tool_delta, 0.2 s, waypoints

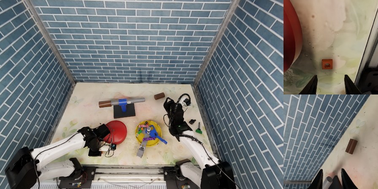R 188 666 484, 0 27 96, 50 83 -23, 30. L -254 851 223, -1 100 -3, 2 -3 -100, 44. Camera 899, 1 78 63, 100 -2 0

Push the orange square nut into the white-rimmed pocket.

R500500500500500500500 L505494510503501501501
